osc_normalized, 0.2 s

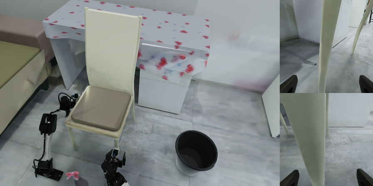R 204 -195 232, 98 7 -19, 7 -100 0, 87. L 585 237 192, 60 -80 0, -80 -60 -1, 94. Camera -325 -431 1453, 67 15 -73, 27 -96 5

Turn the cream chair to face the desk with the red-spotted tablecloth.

[0.074, 0.014, -0.003, 0.007, -0.096, 0.001, -0.84, 0.086, -0.113, 0.002, 0.003, -0.003, -0.004, -0.96]
